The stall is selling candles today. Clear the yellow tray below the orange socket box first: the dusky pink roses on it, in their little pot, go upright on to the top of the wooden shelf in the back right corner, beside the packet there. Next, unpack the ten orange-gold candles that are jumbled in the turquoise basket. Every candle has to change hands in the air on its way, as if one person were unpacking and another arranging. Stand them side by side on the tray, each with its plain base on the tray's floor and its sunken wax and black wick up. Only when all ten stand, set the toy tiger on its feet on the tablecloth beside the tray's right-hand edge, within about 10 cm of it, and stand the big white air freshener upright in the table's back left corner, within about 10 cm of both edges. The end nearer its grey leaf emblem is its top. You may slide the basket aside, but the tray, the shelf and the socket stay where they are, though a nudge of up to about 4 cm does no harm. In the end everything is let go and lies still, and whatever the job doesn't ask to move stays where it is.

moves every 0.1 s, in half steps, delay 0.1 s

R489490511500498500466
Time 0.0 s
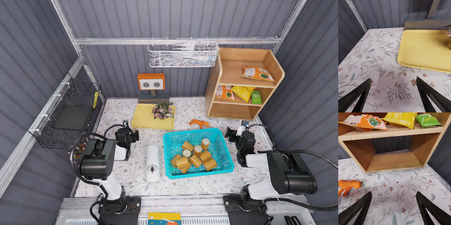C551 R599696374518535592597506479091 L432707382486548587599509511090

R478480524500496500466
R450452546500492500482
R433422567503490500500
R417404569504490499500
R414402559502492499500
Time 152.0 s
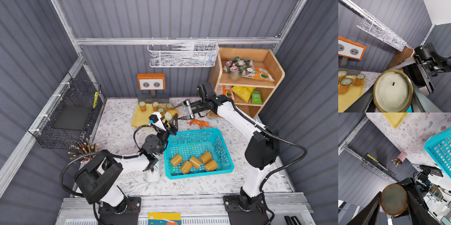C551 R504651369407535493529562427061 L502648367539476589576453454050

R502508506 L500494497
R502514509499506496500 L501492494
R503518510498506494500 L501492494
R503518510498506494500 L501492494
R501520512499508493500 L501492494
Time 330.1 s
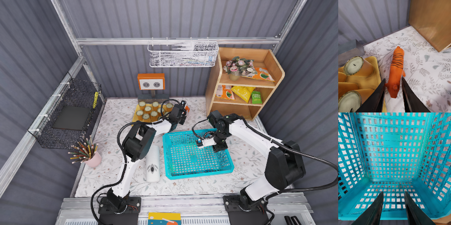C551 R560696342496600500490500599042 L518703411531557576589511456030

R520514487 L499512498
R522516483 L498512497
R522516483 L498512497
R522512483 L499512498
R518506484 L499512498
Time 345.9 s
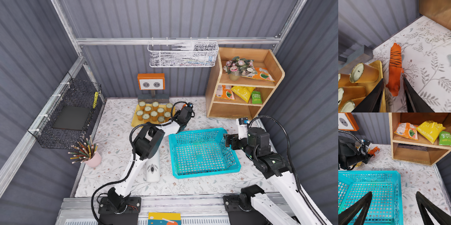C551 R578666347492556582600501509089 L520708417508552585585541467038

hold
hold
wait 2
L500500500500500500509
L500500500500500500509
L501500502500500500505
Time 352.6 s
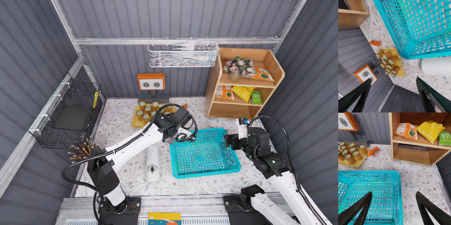C551 R578665347492556582600501509089 L502667355506583555460553425089

L445538416481546535500
L444540415480548533500
L442542416479548534500
L439544415479548534500
L438546417477548533500
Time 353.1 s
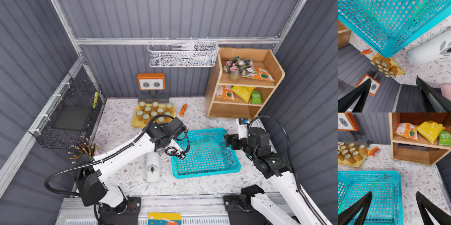C551 R578665347492556582600501509089 L493672342503588548432537437089

L435548416477548533500
L432548416476548534500
L432548416476548534500
L435552419475546532500
L438552427476544528500
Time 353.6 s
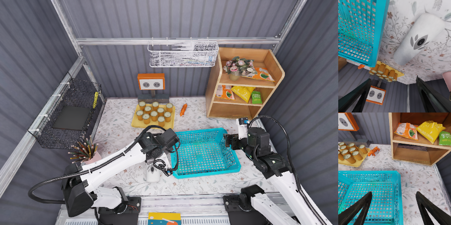C551 R578665347492556582600501509089 L484679330499592540412518456089

L447546438478536524500
L459546451482530519500
L471548462485524514500
L475550468487520513500
L480544475489516509500
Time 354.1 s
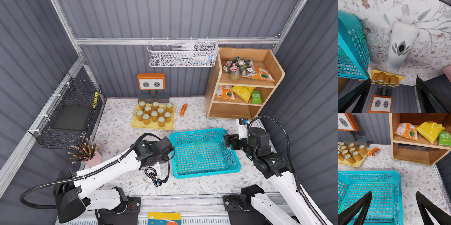C551 R578665347492556582600501509089 L477685323496594535404506472089

L484536477489514506500
L486528478491510505500
L486528478491508505500
L487530480491508505500
L484534479491508505500
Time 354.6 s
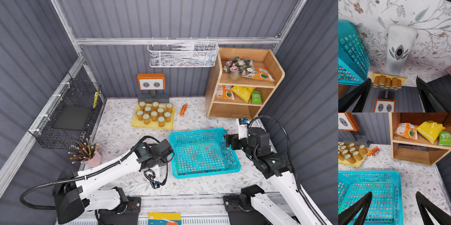C551 R578665347492556582600501509089 L477689323496594534403504478089

L484532479491508505500
L484526479491506505500
L485520481491506502500
L484518479491504502500
L483518478491502505500
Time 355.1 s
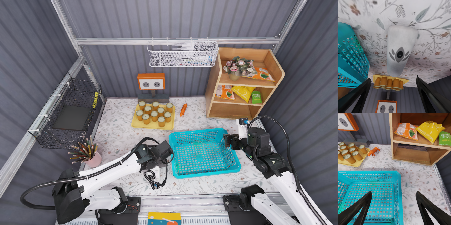C551 R578665347492556582600501509089 L477691323497594535402504481089

L483518478489502506500
L481518479489502506500
L481518479489502506500
L481518479489502506500
L481518479489502506500
L481518479489502506500
L482516481491500505500
L486510485494500505500
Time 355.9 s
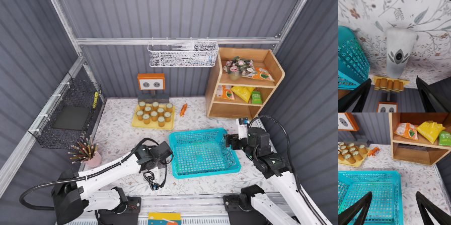C551 R578665347492556582600501509089 L477693321497594533402503482089

L490504490
L492502493
L494502495
L494502495
L494502495
L494502495
L494502495
L494502495
L494502495
L494502495
L495502496
L496502498
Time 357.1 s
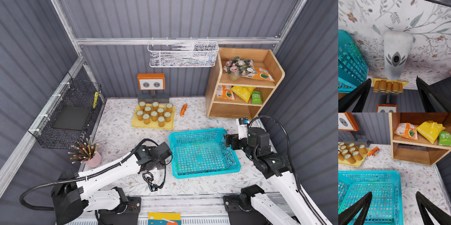C551 R578665347492556582600501509089 L476693320496595531402502482089

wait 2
L499510498494498502500
L499518498489496506500
L500542497480492510500
L499564498474490515500
L498576501479490512500
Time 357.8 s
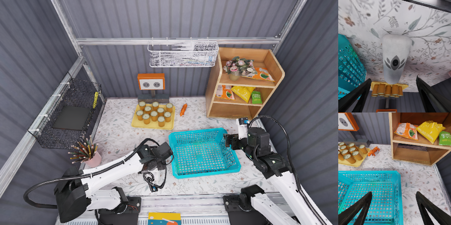C551 R578665347492556582600501509089 L475697320492596525402497481089

L498580501486492505500
L500572500494494499500
L504564505
L509548511
L509540511
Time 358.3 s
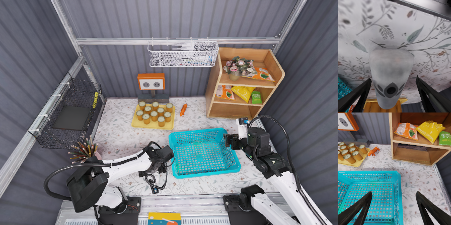C551 R578665347492556582600501509089 L473711318486598517403490479089

L509526511
L506516508
L503510508499498498460
L501508504498498501460
L498508501498498501460
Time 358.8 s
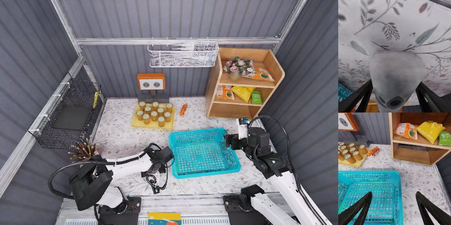C551 R578665347492556582600501509089 L475714319488598518403492479079

L500508503498498501460
L500508503498498501460
L500508503
L500508503
L500508503
L500508503
L498492504
L498474504
L499446506501496502490
L502418506
